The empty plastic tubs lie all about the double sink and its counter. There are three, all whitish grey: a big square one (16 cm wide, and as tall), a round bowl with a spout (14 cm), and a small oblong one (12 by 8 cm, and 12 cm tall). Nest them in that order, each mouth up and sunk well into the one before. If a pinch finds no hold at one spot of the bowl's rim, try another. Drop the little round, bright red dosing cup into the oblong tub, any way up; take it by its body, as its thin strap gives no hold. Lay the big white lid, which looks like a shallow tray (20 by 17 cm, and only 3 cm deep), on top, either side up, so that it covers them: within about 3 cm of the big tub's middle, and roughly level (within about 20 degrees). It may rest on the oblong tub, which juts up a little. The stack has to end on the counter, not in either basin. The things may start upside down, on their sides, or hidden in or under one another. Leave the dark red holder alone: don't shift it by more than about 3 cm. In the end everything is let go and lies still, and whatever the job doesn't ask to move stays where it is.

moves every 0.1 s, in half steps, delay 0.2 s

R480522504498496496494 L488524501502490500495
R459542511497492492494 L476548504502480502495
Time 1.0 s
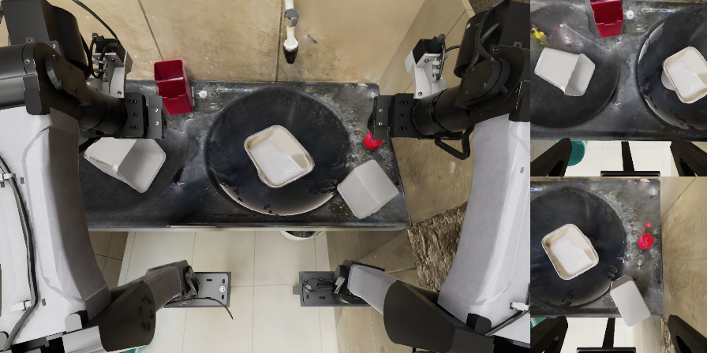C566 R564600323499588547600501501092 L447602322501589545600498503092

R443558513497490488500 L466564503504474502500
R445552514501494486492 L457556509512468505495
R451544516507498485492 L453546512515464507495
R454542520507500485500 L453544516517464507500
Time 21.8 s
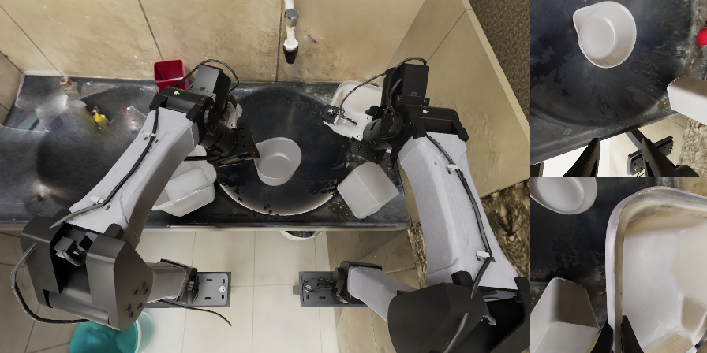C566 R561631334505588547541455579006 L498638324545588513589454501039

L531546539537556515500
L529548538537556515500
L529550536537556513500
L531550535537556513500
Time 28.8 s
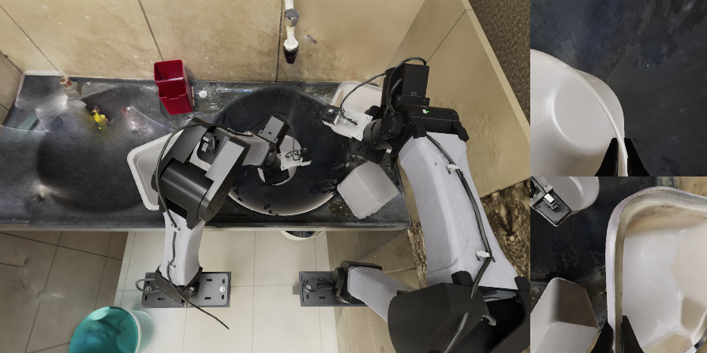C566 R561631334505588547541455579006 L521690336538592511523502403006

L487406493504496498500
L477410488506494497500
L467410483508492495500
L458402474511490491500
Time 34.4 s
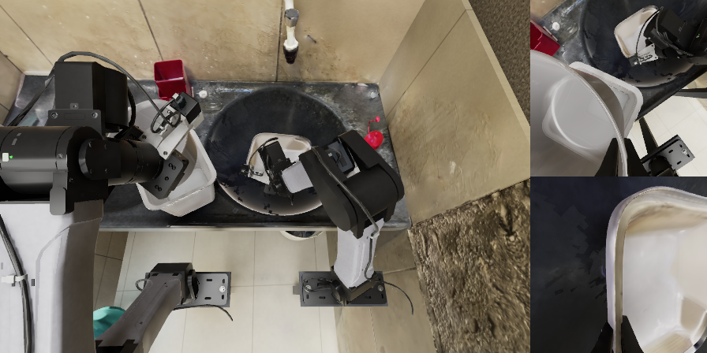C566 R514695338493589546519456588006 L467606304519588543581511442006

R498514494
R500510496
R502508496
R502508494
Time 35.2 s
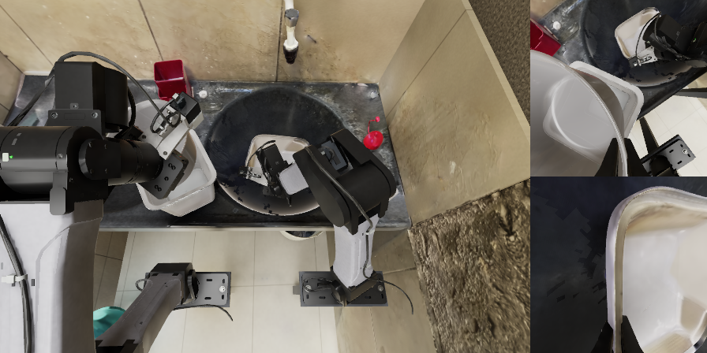C566 R513698337494589546519456588006 L467606304519588543581511442006

R502502496
R502502496
R502502494
R502502494
R500502496
hold
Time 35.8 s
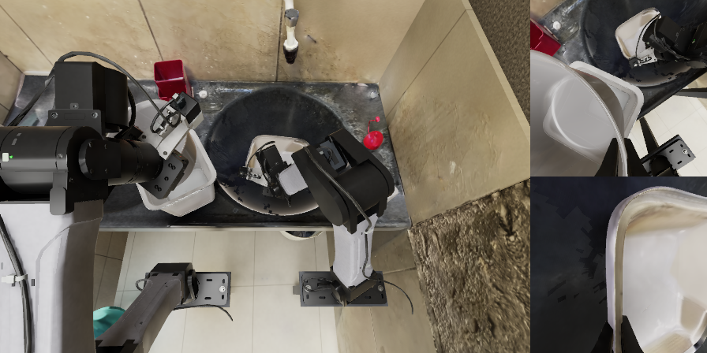C566 R513699337494589546519456588006 L467606304519588543581511442006

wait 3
R500506502 L498518502495508508500
R500514500 L496534502491516517500
R500520500 L496550502491516517500
R500522502 L498556500493516515500
R500520504 L498554504499512510500
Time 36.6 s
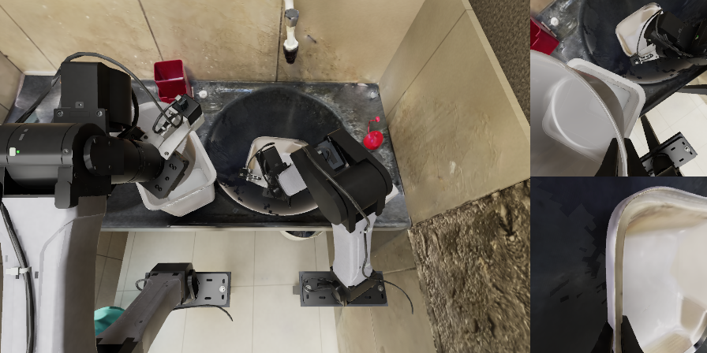C566 R514700336495589545519456588006 L466609304517590540580511441006

R498518504 L499546508507508507500
R498518504 L501542510512508505500
R498518504 L503540510514506503500
R498520504 L503540512512506503500
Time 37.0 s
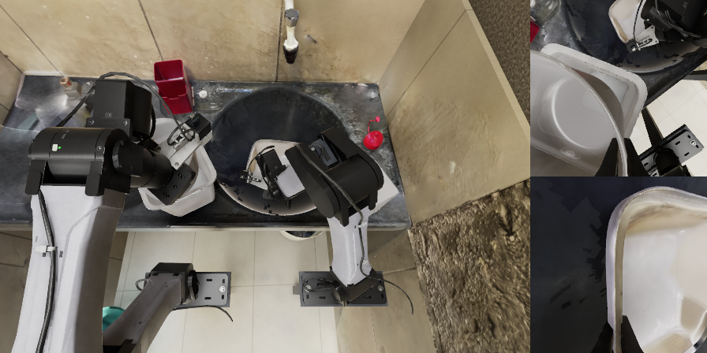C566 R514704336495589545519457588006 L466620303514594532577510437006

R498518504 L503536512512506503500
R498512506 L503524514512506501500
R498504506502498500529 L501520512510504501500
R495500508502498502529 L501518510510504501500
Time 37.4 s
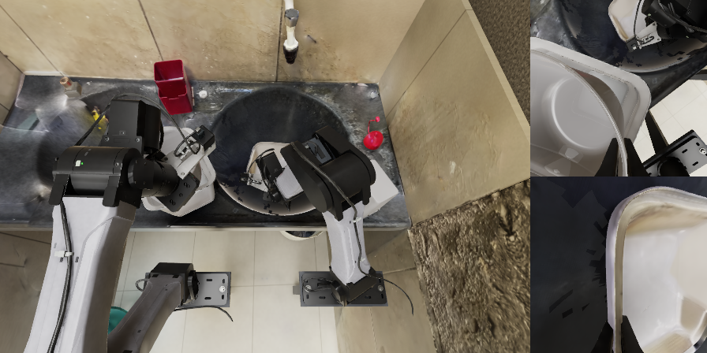C566 R514707336495589545519457588006 L466627303514593533576511437006

R498498506502498500520 L501518508508504501500
R498500504 L502516506508504501500
L502512504508504501500
L497504508508504501524
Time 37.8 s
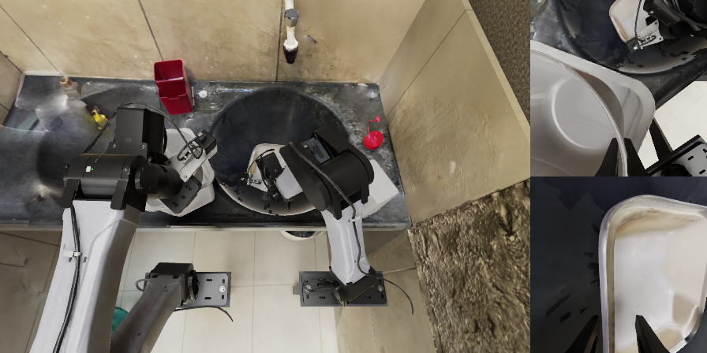C566 R514707336495589546519456588033 L466631304514593534576512436006

L493498511506504500524
L491496513506504500515
L493496511
L499496510
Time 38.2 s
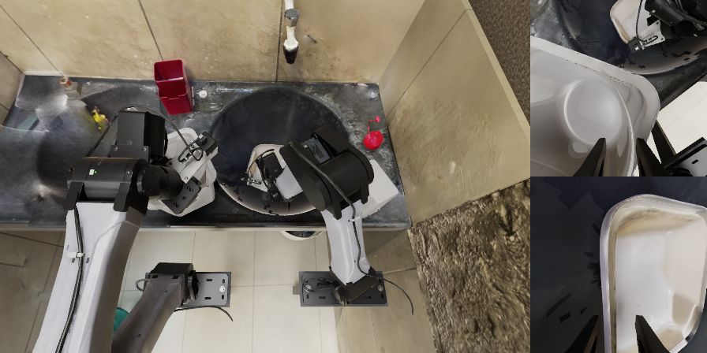C566 R514707336495589546519456588033 L465632305514592536576514436029

L503496506
L503496506
L503496506
L503496506
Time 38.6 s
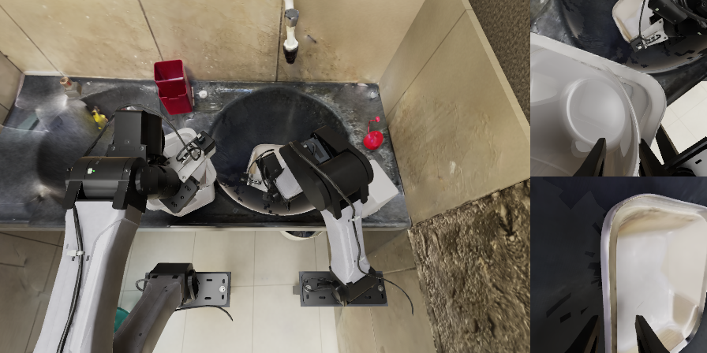C566 R514708336495589546519456588033 L464632305513592536576514436029

L503496506
L503496506
L502496504
L502498504
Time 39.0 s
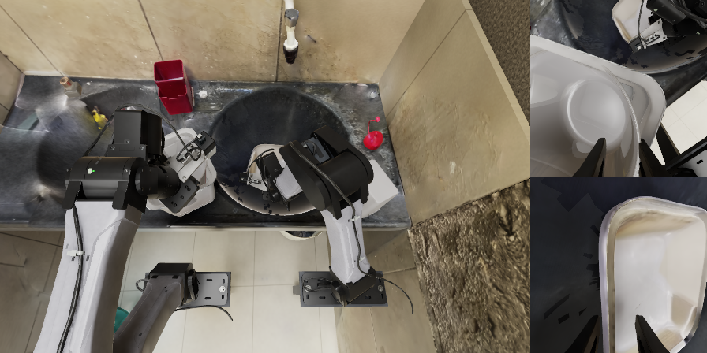C566 R513707337495589546519456588033 L464632305514592536575515435029

hold
hold
hold
hold
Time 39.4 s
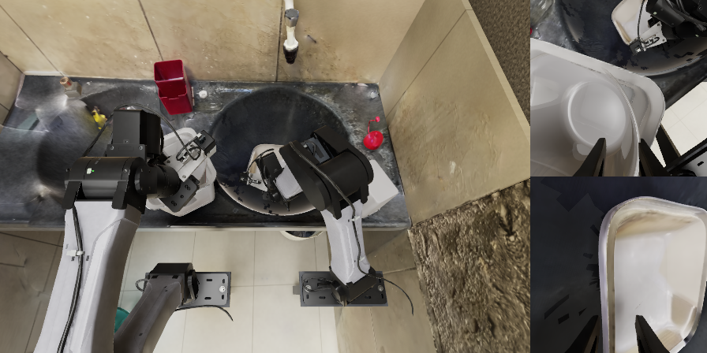C566 R513707337495589546519456588033 L465632306514592537575514435029

hold
R500482494 L500468500
R501464490 L500436500
R505444486498502500505 L509416511492494495500
R505424484500504502505 L517420511485490489500
R512420481498506502511 L533462515468482479506
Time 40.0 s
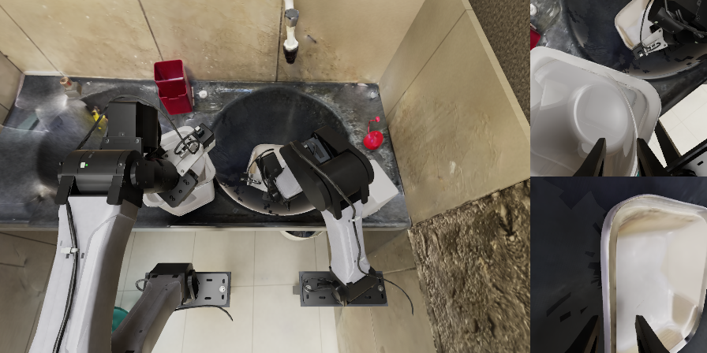C566 R514706336495589545518456588034 L465626308515591540575516435029

R520428472492508499509 L545496516456478470506
R536432471484516499528 L553514516451474466500
R550428472478524498524 L557514519453472462500
R556420480478528500528 L559512517455470462500
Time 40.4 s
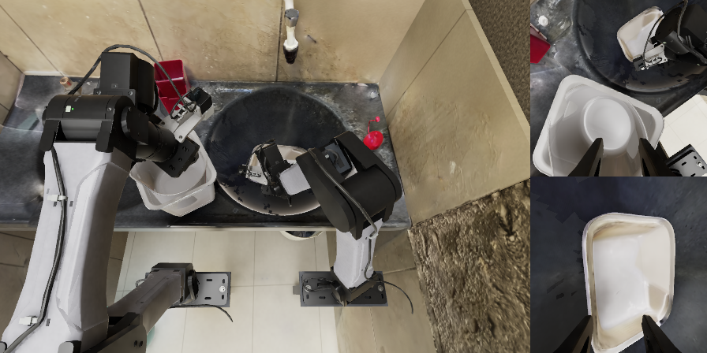C566 R513694337494588547519455587051 L468618317520592533580504440034

R559412489478532502516 L559510517455468462500
R560414483478534502515 L559512515453468464500
R558416475476534502508 L559512513451468464500
R557418467474532504500 L559514509451468466500
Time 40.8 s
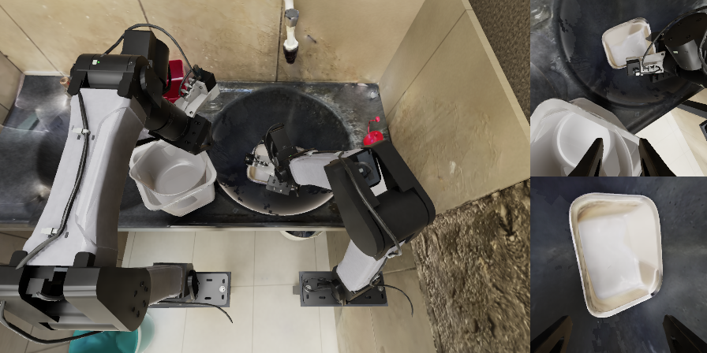C566 R520682338500591541529461587086 L474621325532592521586481453034

R557418463476532504500 L560514507449468466500
R558416459476532504500 L558516505449468466500
R556416456477532506500 L556516505447468466500
R556416452477532506500 L556516505446468468500
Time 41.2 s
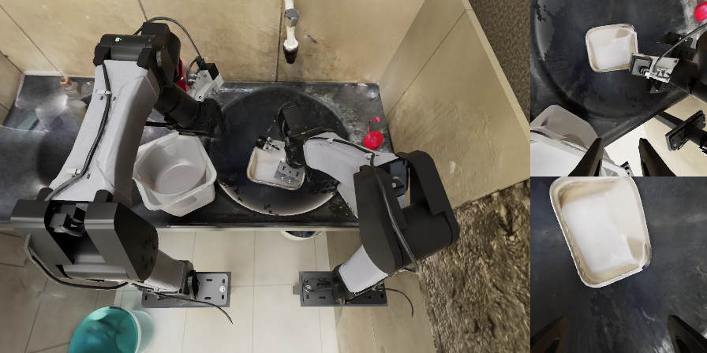C566 R528670338506594534541467585091 L481625332545589510587460472034

R556418450477534506500 L554514506446468468500
R557418446477534506500 L554514504444470467500
R557420442479534506500 L552514504444470467500
R559422437479534508500 L552514504442470469500
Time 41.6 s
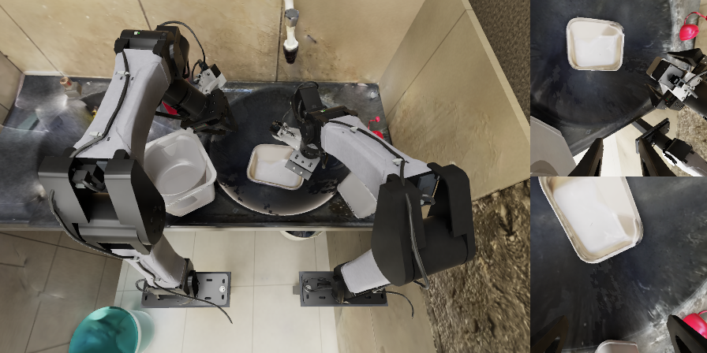C566 R535660337509596527552472581091 L486628337555583502583445491034

R560424435479534508500 L550514504442470469500
R562426433479534508500 L548512508442470469500
R560430431479534508500 L546512508442470469500
R562438425479534508500 L543510512442472469500
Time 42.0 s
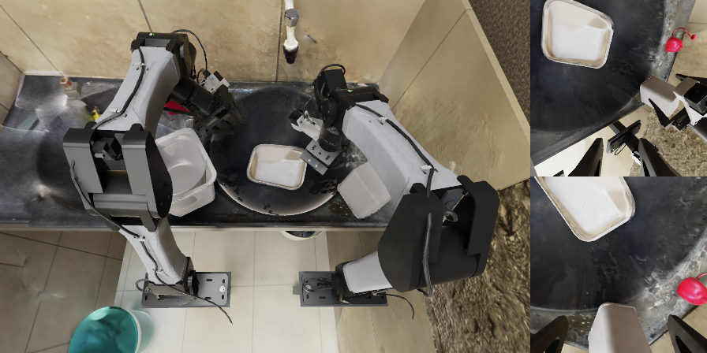C566 R546648333512598518566478572091 L492633342568573494572434518034

R563444421477534510500 L541510513442472469500
R540460433483524509500 L532502507456480476500
R535468435483522511500 L528500502456482478500
R531472438485520511500 L526496504458482478500
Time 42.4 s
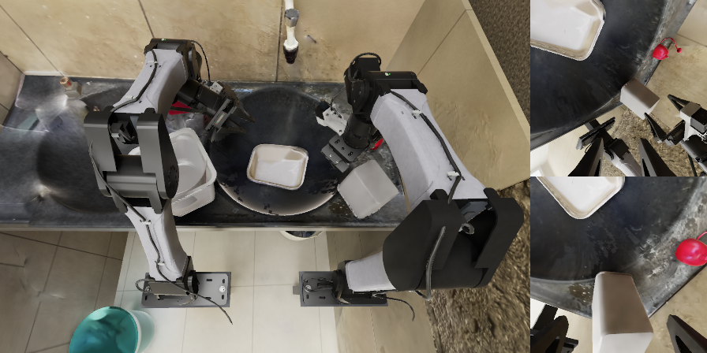C566 R558640327513599508577484562091 L497637346578561489560431541034

R535472441487520511500 L524500506458482478500
R522474452491514509500 L518502497463488485500
R512478455491510509500 L518500495465490487500
R507478458491506509500 L516496497469490487500
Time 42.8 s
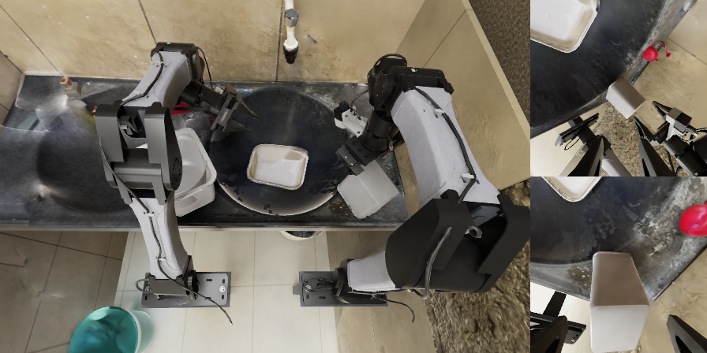C566 R565639322512599501583490554091 L500638348584553488550433554034

R513478461493508507500 L516496495469490487500
R511480463493506507500 L515500493469492487500
R507482462493506507500 L514500495471492490500
R507482464493506507500 L512500495471492490500
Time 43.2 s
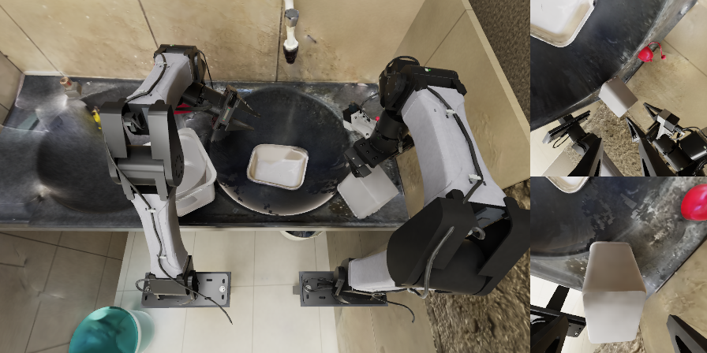C566 R568638320511599497586492551091 L501639350587548487545434560034

R507482464493506507500 L512500495471494490500
R505482464493506509500 L512500497473494490500
R499484468493504509500 L511500493475494492500
R494484471493502507500 L509498487476496494500
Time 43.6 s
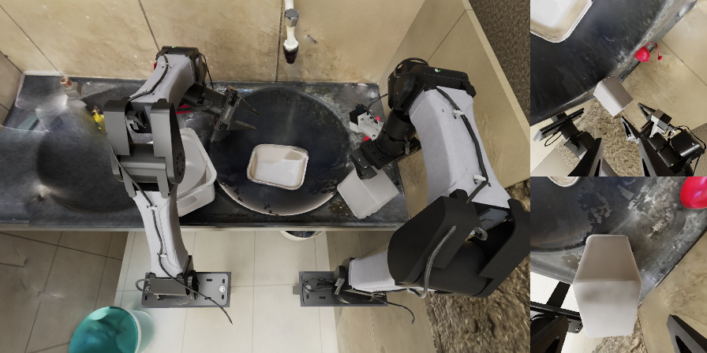C566 R571638318511599495587493548091 L502639351588545487542436564034

R490486475495500508500 L507496487478496494500
R490488475495500508500 L507496487480498494500
R490488475495500508500 L507498487480498496500
R490488475495502508500 L505500484480498496500
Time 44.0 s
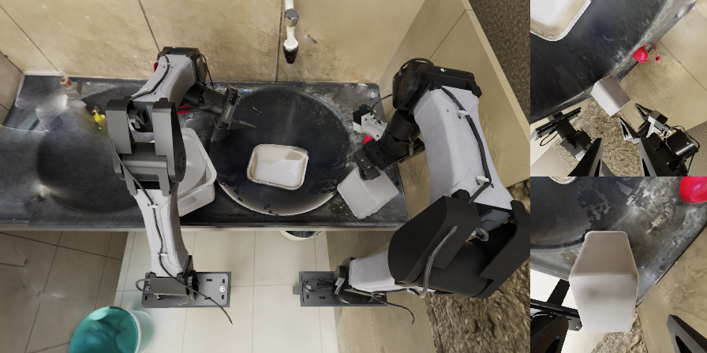C566 R572637318510599495588494548091 L502640352589543487540437567034

R490488479496502506500 L505498486484500499500
R493488485 L503496490488500499500
R495490492 L500498494494500500500
R498494496 L500498496
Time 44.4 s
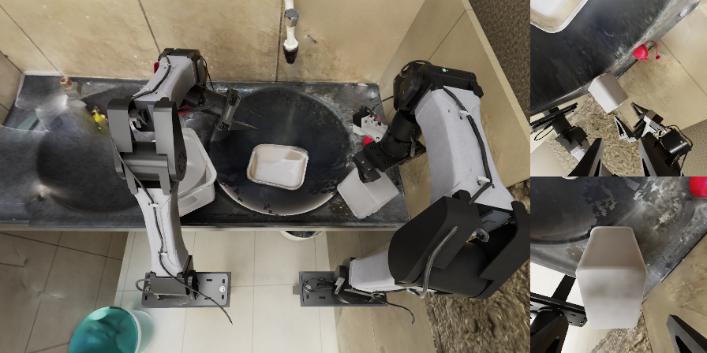C566 R571637315508599492588497548091 L502640351590541486538441571034

hold
hold
hold
hold
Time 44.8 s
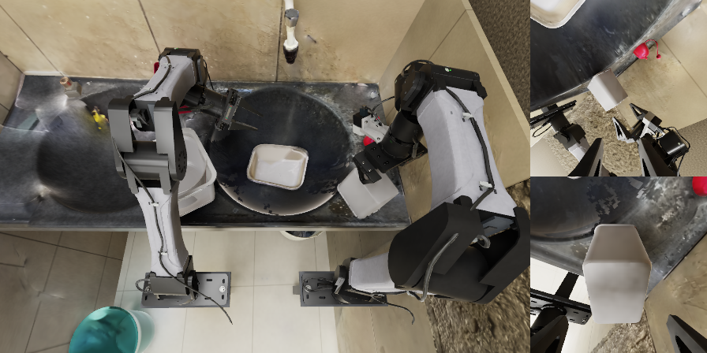C566 R570635314507599492588498548091 L502639350590540485538442572034

R502524500
R502548500498502500500
R502548500
R502556504
R503556510500502500500
R503560508
R503546508
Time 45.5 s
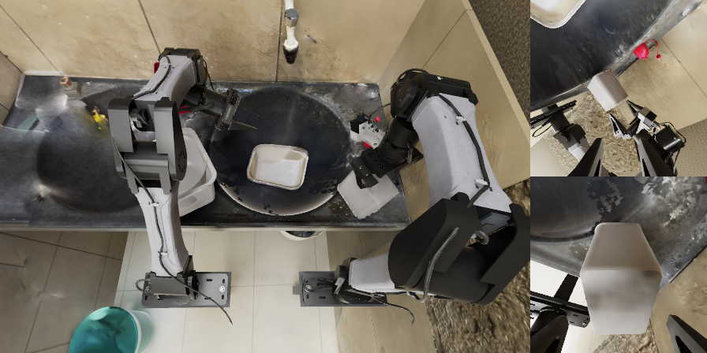C566 R570641313506599490588499548091 L502639350590540485538442572034

R503546508
R503546508
R502546506
R502544506496502502500
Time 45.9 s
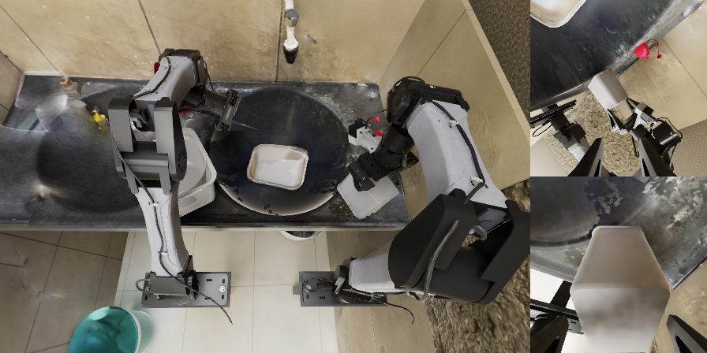C566 R571645313506599490588499547091 L502640350590540485538443573034

R502544504
R502546502
R500548500
R500542502
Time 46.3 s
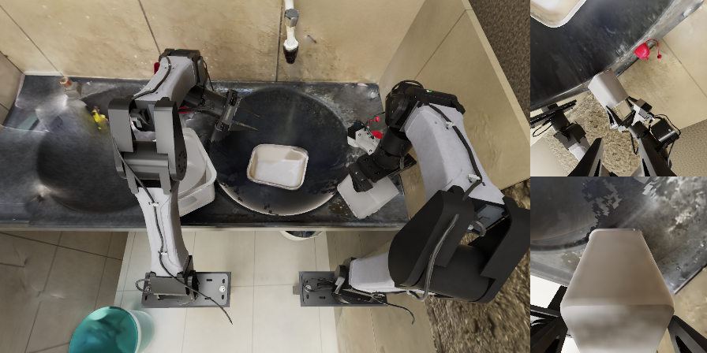C566 R571648314506599490588499547091 L502640350590540485538443573034

R500536504496500502495
R500532502496500502495
R500530500496500502491
R498528498494500502491
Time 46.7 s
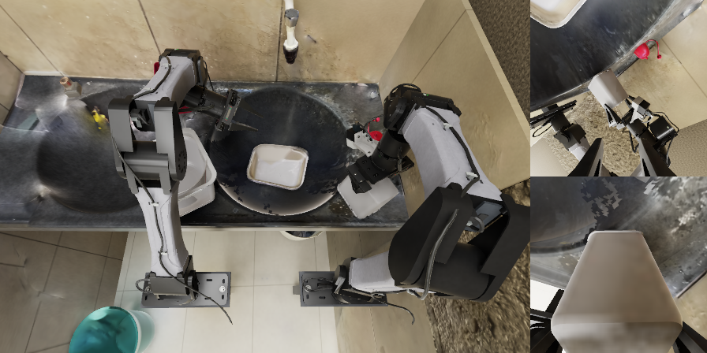C566 R571650314506599490589499546090 L502640350590540485538442572034

R498528498494500502491
R498524500496500500491
R500514502498500500491
R500506502500500500491
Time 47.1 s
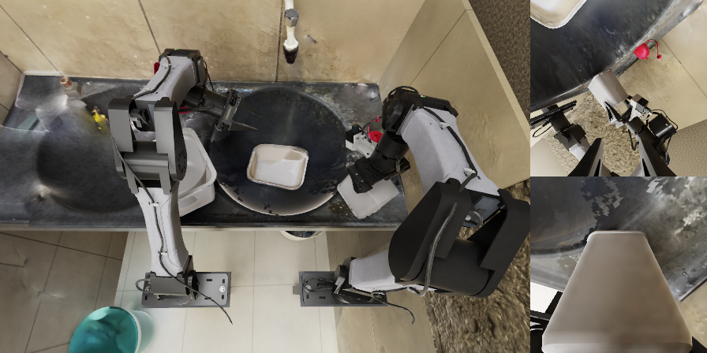C566 R571651314506599489589500546078 L502640350590540485538442572034

R500500502500500500491
R500500500500500500491
R500500500500500500495
R500500500500500500495
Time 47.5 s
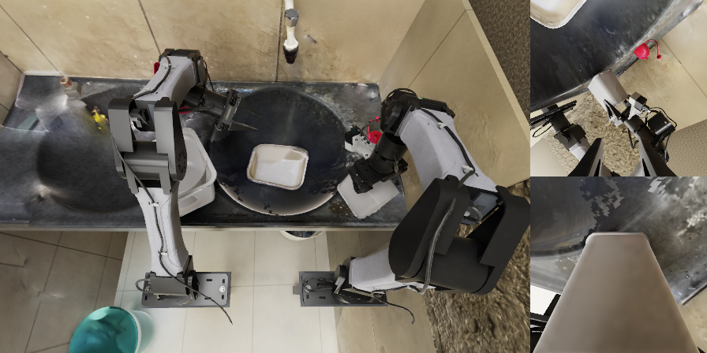C566 R571653314506599488589501546070 L502640350590540485538442572034

R500500500500500500495
R500500500500500500506
hold
hold
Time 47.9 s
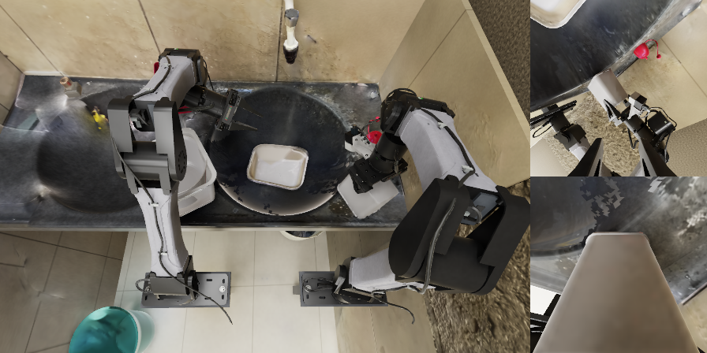C566 R571653314506599488589501546070 L502639350590541485538442572034

R498470502
R496440502502498500500
R485428511516490505500
R473428512525484512500
R461444509533476517500
R455450512541472517500
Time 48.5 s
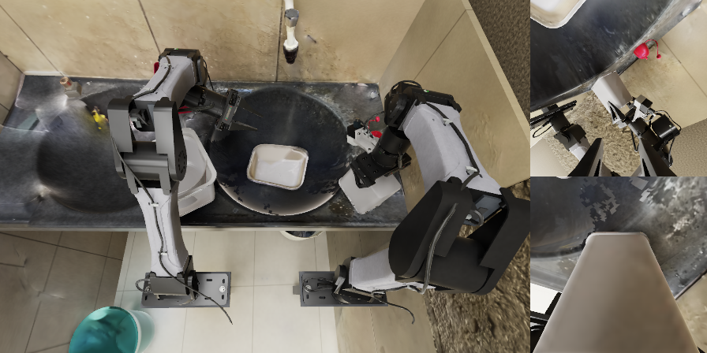C566 R571649316505600492588499547070 L502639350590541485538442572034

R452462518545470520500
R452472526547468520500
R453472536551466520500
R453470540555466519500
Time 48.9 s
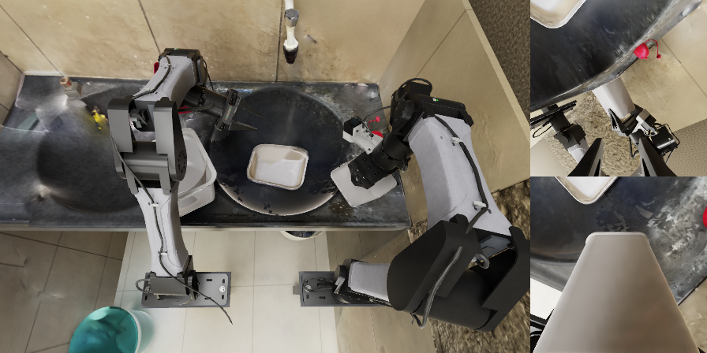C566 R565644316496600508583499556070 L502639350590541485538442572034

R452466544557466519500
R454462546559468519500
R454460548561468519500
R456460549561468519500
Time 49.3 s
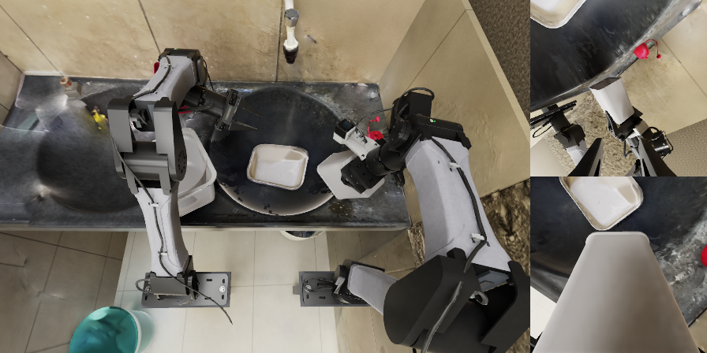C566 R558644318484596524575496566070 L502639350590541485538442572034

R456456551563468519500
R456452553565468519500
R456448553567468520500
R454444552567468520500
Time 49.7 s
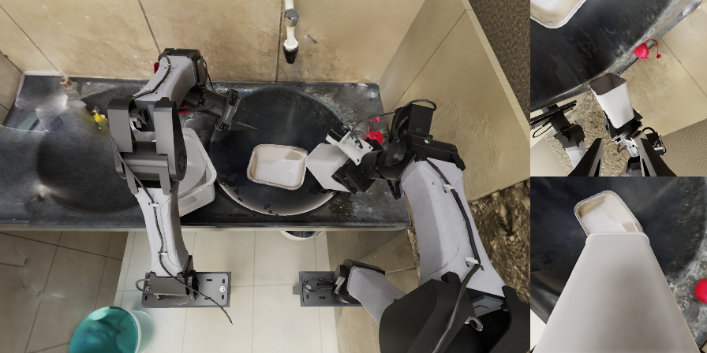C566 R553644321472588538568491573070 L502639350590541485538442572034

R454440552569468520500
R454438552569466520500
R454434550571466520500
R454432550573466518500
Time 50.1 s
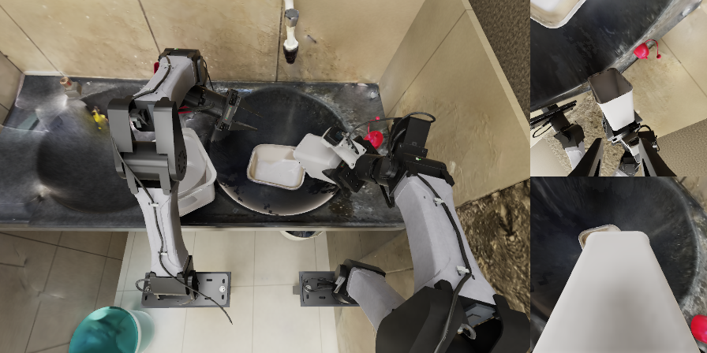C566 R546644326456573552559481578070 L502639350590541485538442572034

R454430548573466518500
R454430546573466518500
R465432537559474513500
R467436533555476513500
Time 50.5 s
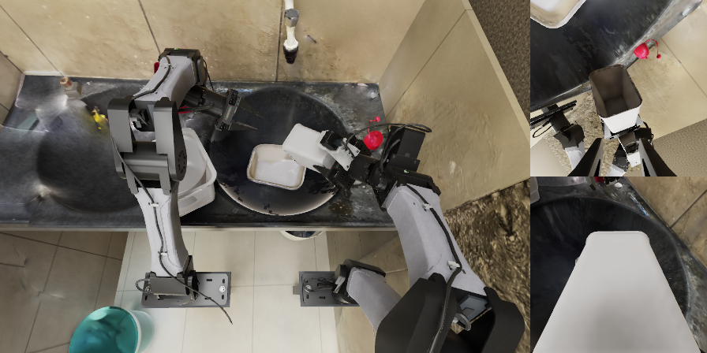C566 R540643330442555560553469579070 L502639350590541485538442572034

R467438529553476512500
R466444525549476514500
R470448520539480511500
R472444518537482509500
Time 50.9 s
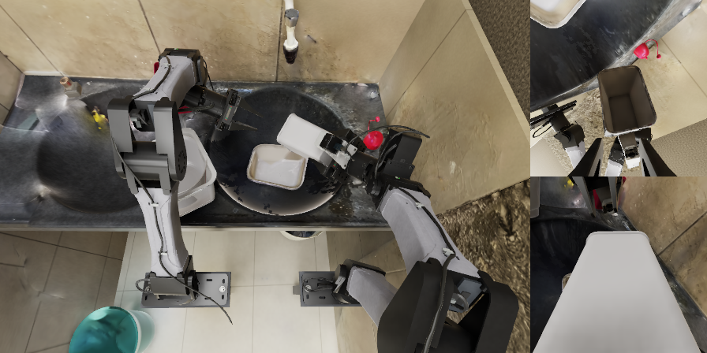C566 R537641334434540564548457577070 L502639350590541485538442572034

R473444516537482509500
R473452514535482509500
R473456512535482511500
R473454510535482509500
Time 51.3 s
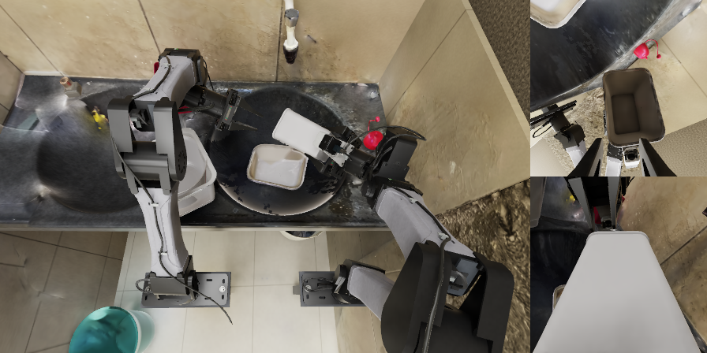C566 R535639336429530564546451574070 L502639350590541485538442572034

R479454506532486507500
R484452505526488504500
R488456503522492502500
R488462501518492501500
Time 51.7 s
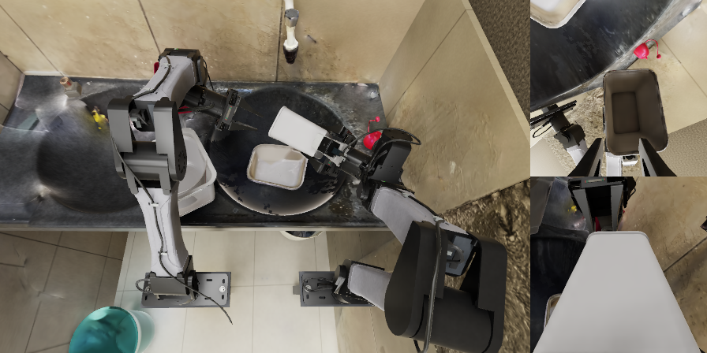C566 R533639338425523562545448573070 L502639350590541485538442572034

R490466501516492501500
R490468499514492501500
R492472499512494501500
R494478502508496501500
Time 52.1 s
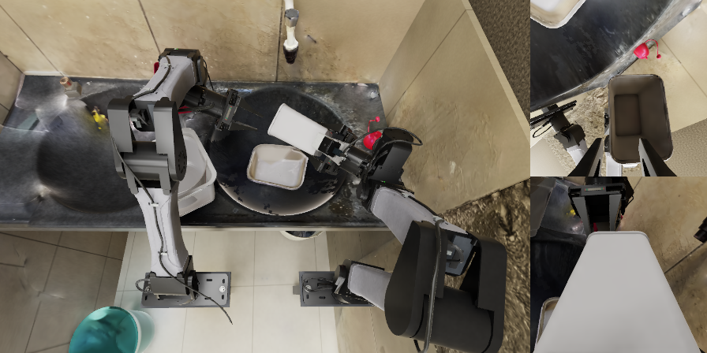C566 R532637338424520562544445571070 L502639350590541485538442572034

R498482502506498500500
R500486502
R502488504
R502490504
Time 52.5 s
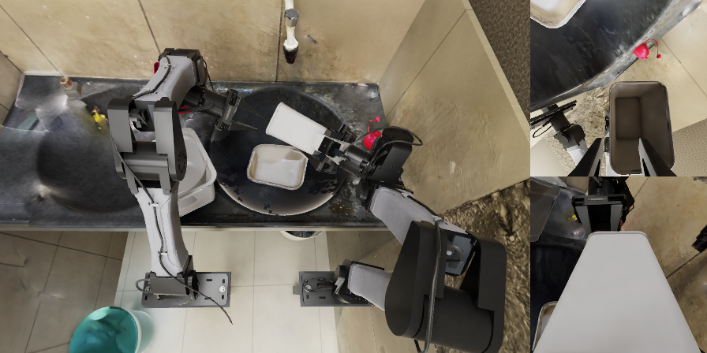C566 R531635338422517560542444571070 L502639350590541485538442572034

R502490504
R502492504
R502494504
hold
